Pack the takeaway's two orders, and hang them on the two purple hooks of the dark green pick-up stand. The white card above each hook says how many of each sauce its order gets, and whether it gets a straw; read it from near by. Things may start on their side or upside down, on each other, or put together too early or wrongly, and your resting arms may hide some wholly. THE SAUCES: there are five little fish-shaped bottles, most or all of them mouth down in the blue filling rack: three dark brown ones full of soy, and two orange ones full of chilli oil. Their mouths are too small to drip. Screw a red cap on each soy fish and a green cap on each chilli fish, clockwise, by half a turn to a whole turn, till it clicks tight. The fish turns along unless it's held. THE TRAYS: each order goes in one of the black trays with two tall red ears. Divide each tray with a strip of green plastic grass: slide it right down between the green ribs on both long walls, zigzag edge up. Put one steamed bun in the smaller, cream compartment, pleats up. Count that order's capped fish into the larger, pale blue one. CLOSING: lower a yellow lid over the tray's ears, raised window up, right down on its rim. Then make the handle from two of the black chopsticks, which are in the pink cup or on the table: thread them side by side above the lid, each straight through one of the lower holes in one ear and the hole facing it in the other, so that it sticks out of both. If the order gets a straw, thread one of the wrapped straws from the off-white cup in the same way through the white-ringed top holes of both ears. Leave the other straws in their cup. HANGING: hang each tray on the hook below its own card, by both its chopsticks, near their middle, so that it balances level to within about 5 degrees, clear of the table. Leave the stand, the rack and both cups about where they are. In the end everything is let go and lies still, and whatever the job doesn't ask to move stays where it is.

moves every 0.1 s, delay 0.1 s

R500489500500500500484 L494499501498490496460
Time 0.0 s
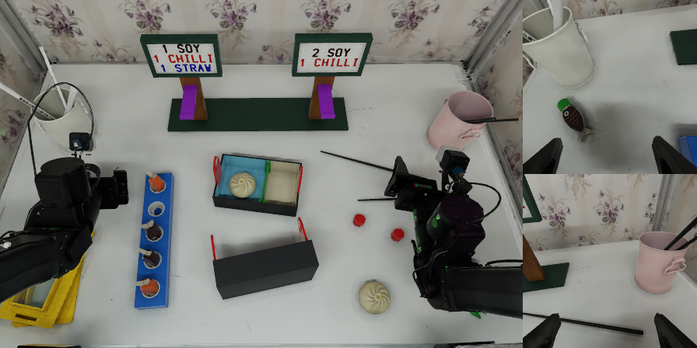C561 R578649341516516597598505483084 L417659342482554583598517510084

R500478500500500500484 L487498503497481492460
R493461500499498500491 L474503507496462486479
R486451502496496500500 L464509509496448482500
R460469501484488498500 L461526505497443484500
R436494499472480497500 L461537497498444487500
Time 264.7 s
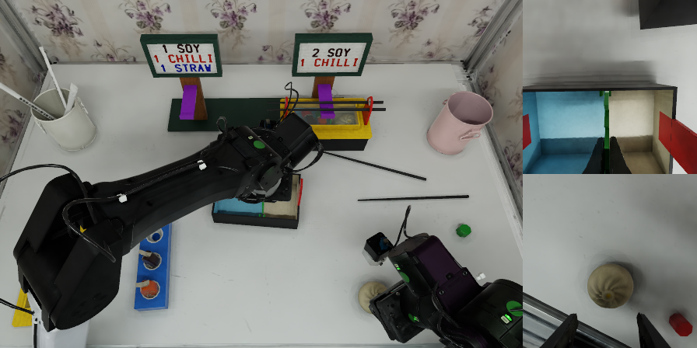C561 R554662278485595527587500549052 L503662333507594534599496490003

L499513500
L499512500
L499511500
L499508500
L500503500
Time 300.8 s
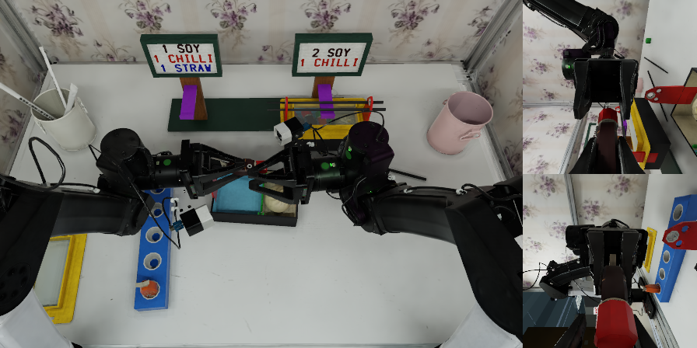C561 R495631322400502493502600501037 L492634328600500503500600498018

R508499515501508500500 L498497492501505500500
R516499512501507500500 L498495494491501500500
R522499507500504500500 L499493496482496500500
R542504503501509498500 L497490500465486500500
R558510498503515496500 L495488503451478501500
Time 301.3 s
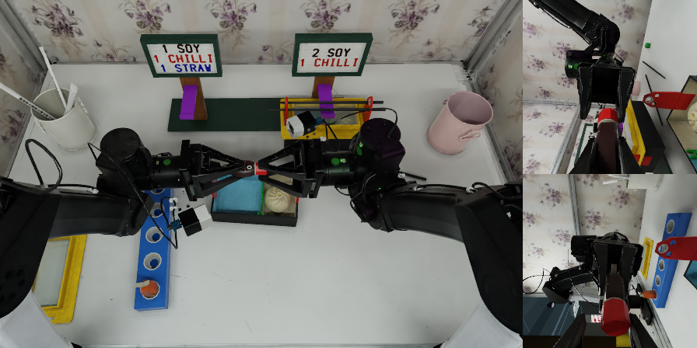C561 R503630327400502503502600503037 L492633327600502504499599483018

R572521493505526487500 L495487507442471500500
R576530492507534480500 L494489511438467500500
R579539492506538469500 L492499514436463499500
R582550494502538461500 L490507515435460499500
R585560493494533453500 L488514517437456498500
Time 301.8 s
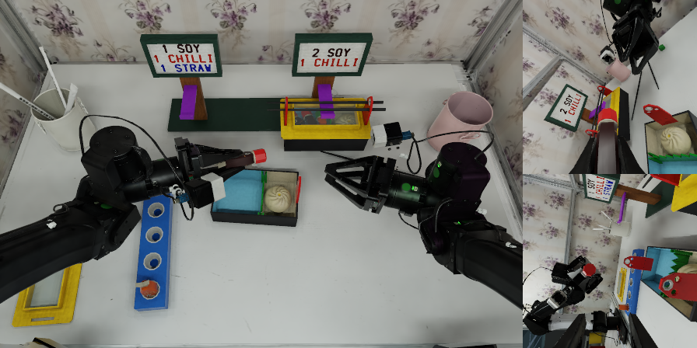C561 R534631325414517548528595516037 L492626327593517534516565426018

R587570488485528448500 L487516518441452498500
R588573482476519444500 L484526517445446498500
R588567478472511442500 L481536516449442498500
R589562473466500443500 L477545516457436498500
R589561468459493445500 L475551518465432498500
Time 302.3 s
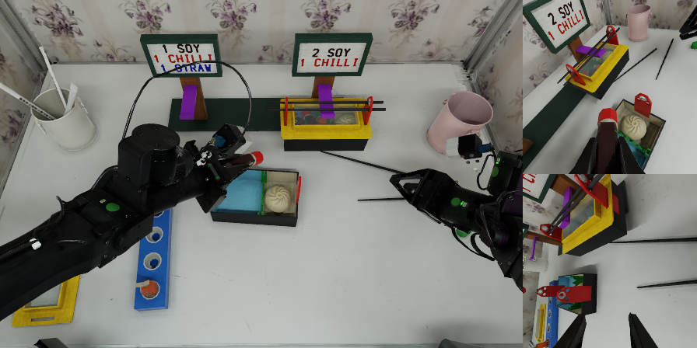C561 R569647326462568563581557488037 L492635330564551558563509423018

R587558464453483452500 L474554519477431499500
R585551461450477458500 L473551519488431499500
R567540462455476470500 L475542517499446499500
R549530463461478479500 L478535516506460498500
R524518467472484489500 L483525514508475497500
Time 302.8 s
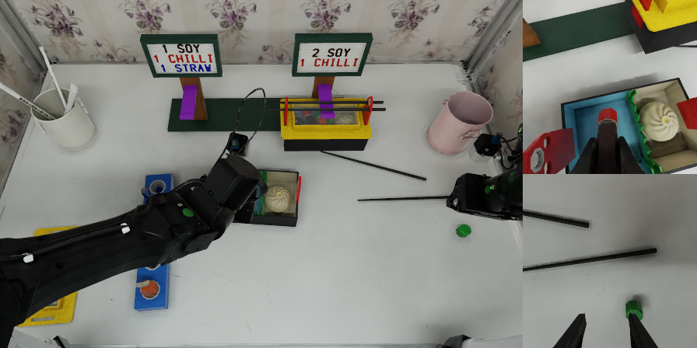C561 R601663322498598518600504491037 L489660333515569570598501478018

R510510474481491495500 L489522512509485497500
R501507478487496500500 L493516509507491498500
R498506483490499501500 L497510508507495498500
R497506485491500502500 L498501508506496498500
R496506487492501503500 L498499506505498500500
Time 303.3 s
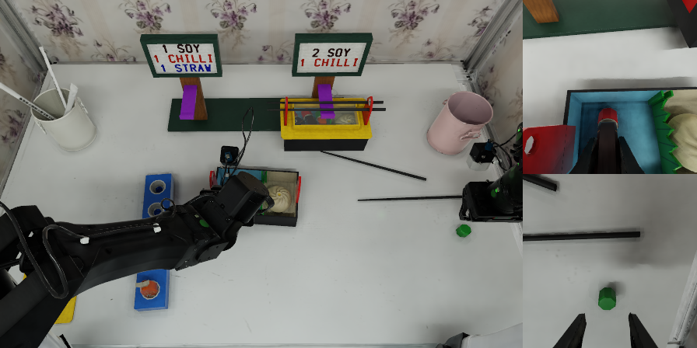C561 R604665318503600507600497500037 L487667336508566575599499490018

R496506489493501503500 L497499504504498501500
R497504492495501502500 L496499503504498501500
R498502496 L496499503503498501500
L495500503503498502500
L496500503502499502500
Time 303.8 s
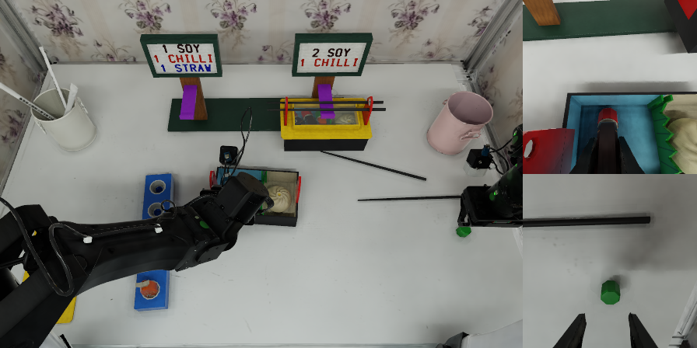C561 R603666315501600502600499500037 L486667336508565576600498491018

L497500502
hold
hold
hold
hold
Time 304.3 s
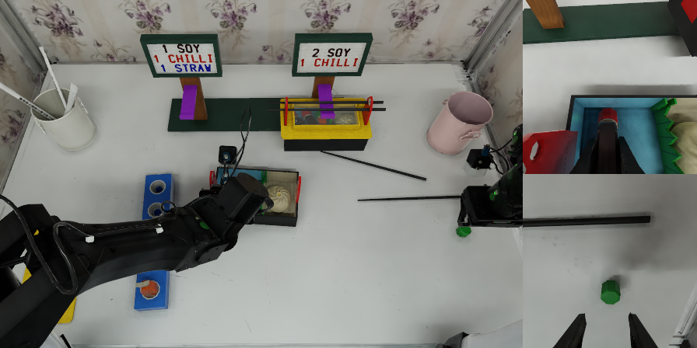C561 R603666315501600502600499499037 L486667337507564577600499492018

hold
L500500499500500500514
L500500499500500500508
hold
hold
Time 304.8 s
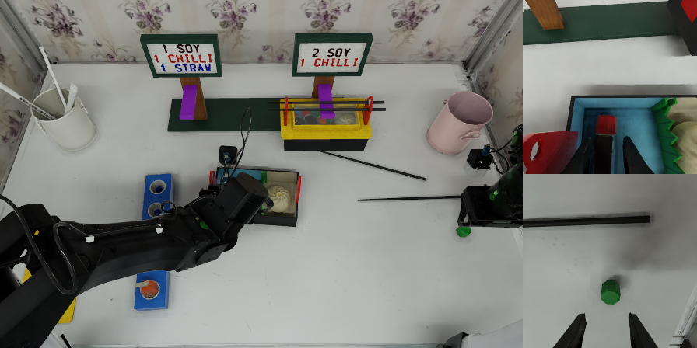C561 R603666315501600502600499499037 L486667337507564577600500492026

hold
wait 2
L500494497
L500488494
L499473489
L499457484
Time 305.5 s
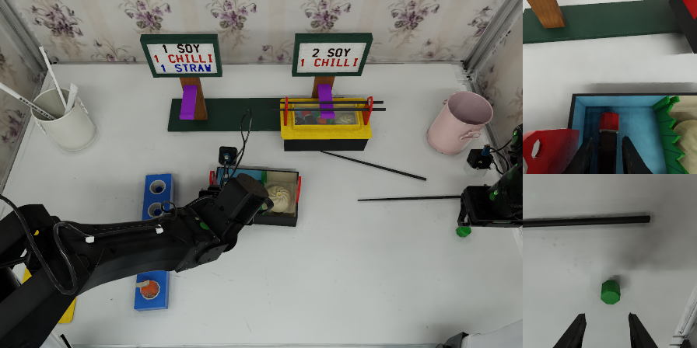C561 R603666315501600502600499499037 L485667335506565576600502491026

L496443479499502501500
L492437476497505504500
L479453465488515517500
L466473453479525530500
L455494440470537538500
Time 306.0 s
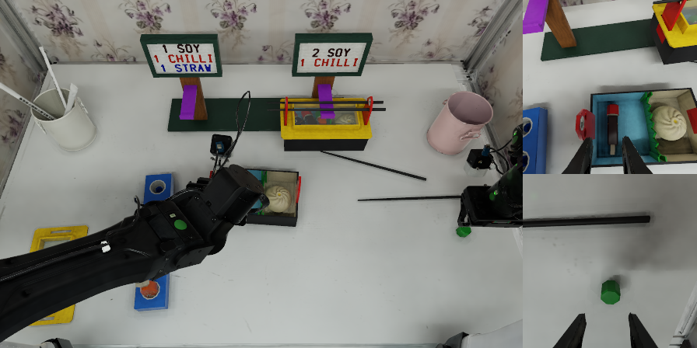C561 R603666315501600502600499499037 L481646326507568573598510481026

L450505432464544541500
L447507428461549536500
L447504426459551531500
L448506424458553522500
L450510422457555515500
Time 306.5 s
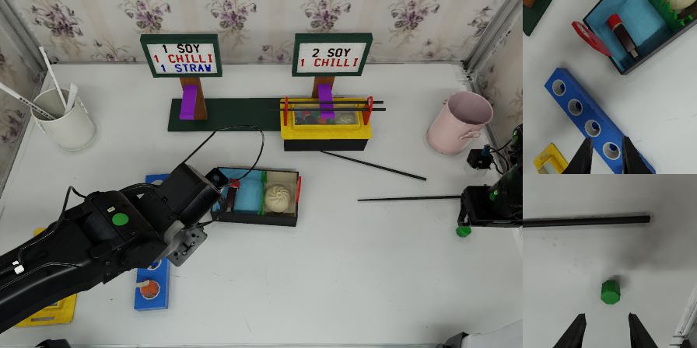C561 R603666315501600502600499499037 L461649304500593536563528427026

L459513430462548507500
L468518436467541503500
L484512453476528500500
L495504470485518498500
L501498482491510496500
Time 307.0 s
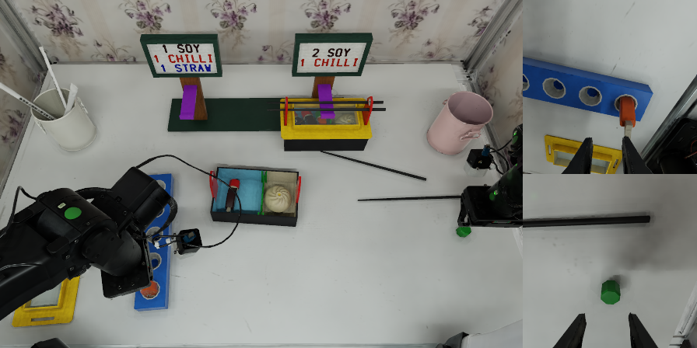C561 R603666315501600502600499499037 L448653288499600504523504403026

L501497487494505497500
L501497488495502497500
L501497488495501497500
L500497490496500498500
L500498494497499498500
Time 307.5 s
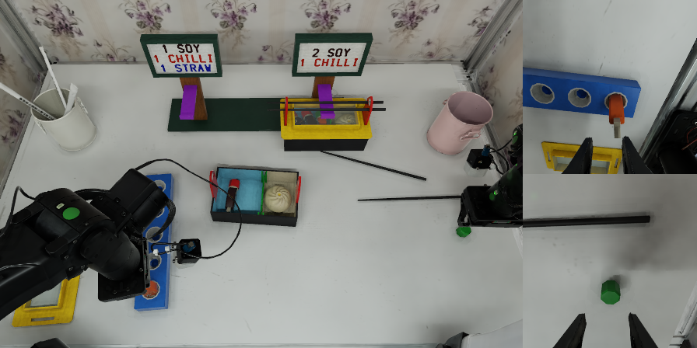C561 R603666315501600502600499499037 L449653286501600500520500402026

L500499497
hold
hold
hold
hold
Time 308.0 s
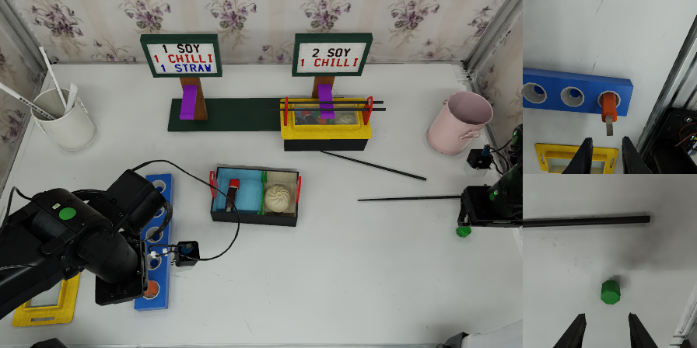C561 R603666315501600502600499499037 L448653284502600498520497402026

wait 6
R501505500500505500500 L501506501501499500507
R502509500500510500500 L501512501501498500507
R501517500500510500500 L501521501501497500505
R501521498500509501500 L501525500
R500523497499506501500 L502524501
R500516497500505500500 L502517502
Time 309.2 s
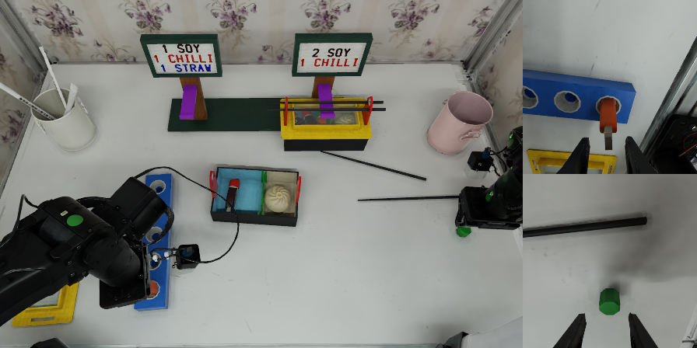C561 R604670316501600501600499491037 L448659284502600498523497403032

R500513499500503500500 L502515503
R500511498 L502515502
R500511498 L501516501
R499511496 L500516500
R499511495 L500515500
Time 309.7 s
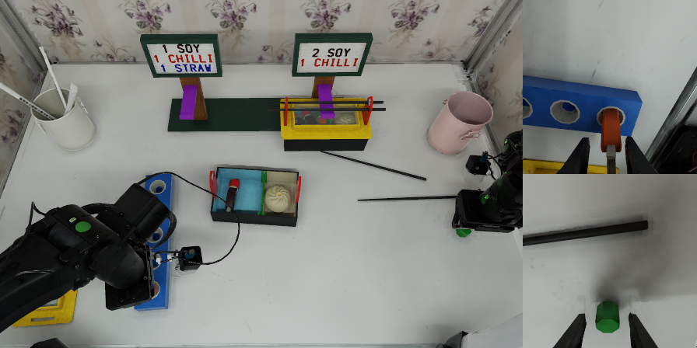C561 R604674316501600502599499489037 L449663285503600499524499403032

R499509495 L500514500
R499508495 L500515499
R499506495 L500512499
R498506494 L500509499
R498506494 L500507499
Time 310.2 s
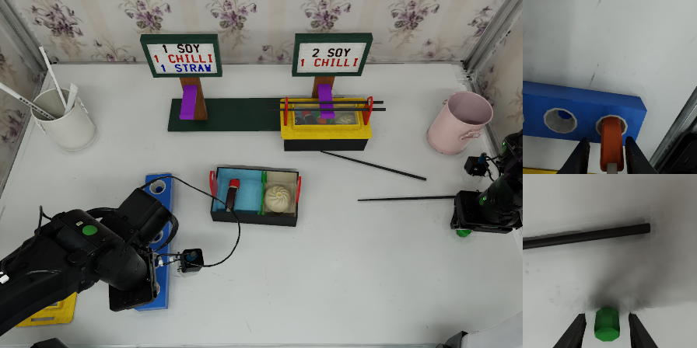C561 R604675317501600503599499489037 L449666285504600500524499403032

R498505494 L499506498
R499504495 L499506498
R500502497 L499506497
R500501498 L499505498
L499503498
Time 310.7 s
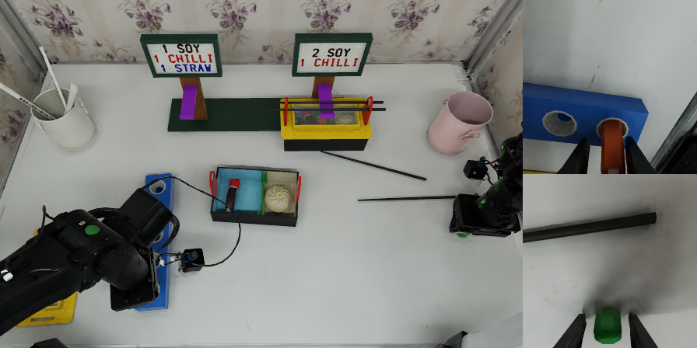C561 R604676315501600501599499488037 L449667285503600499524498403032

hold
hold
hold
hold
R500500500500500500495 L500500500500500501495
R500500500500500500495 L500500500500500500495
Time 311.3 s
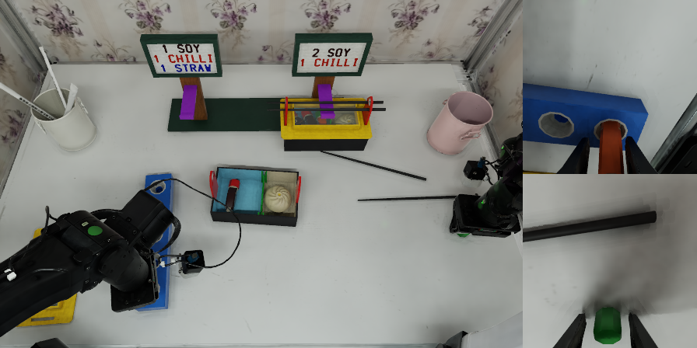C561 R604676315501600501599499488036 L449667285502600499524498403032

R500500500500500500490 L500500500500500500490
R500500500500500500490 L500500500500499500490
R500500500500500500490 L500500500500499500490
R500500500500500500490 L500500500500499500490
R500500500500500500490 L500500501500500500491
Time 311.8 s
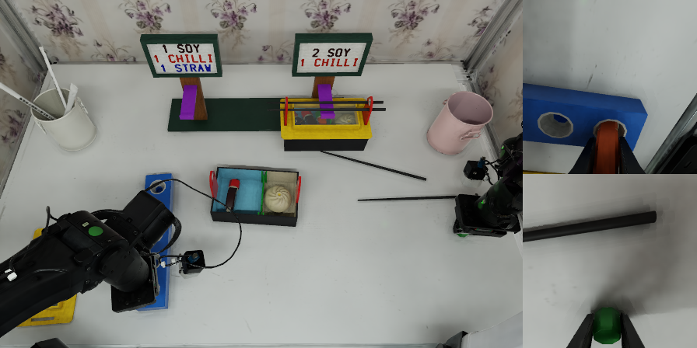C561 R604676315501600501599499488022 L449667285502600499524498403019

R500500500500500500490 L500500501500500500495
R500500500500500500495 L500500501500500500495
R500500500500500500495 L500500500500500500495
R498491500501499500495 L500491500500500500505
R496482501502499500505 L500481500
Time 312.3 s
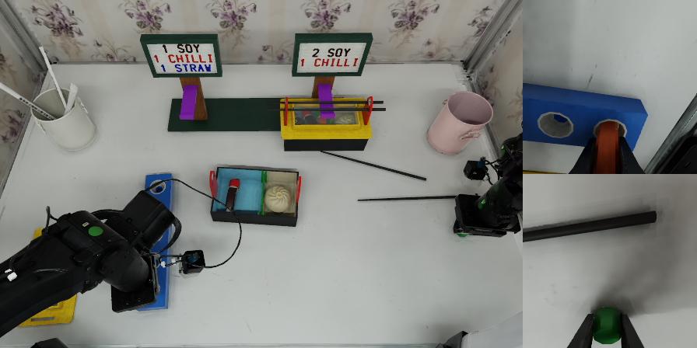C561 R604676315501600501599499488021 L449667285502600498524498403018

R475470504514494504500 L506469507502494490500
R456459508527489508500 L513459515506488481500
R431453513540481514500 L523459525508481465500
R417455520547474519500 L532463530509477454500
R410458525550468522500 L540466535509479446500
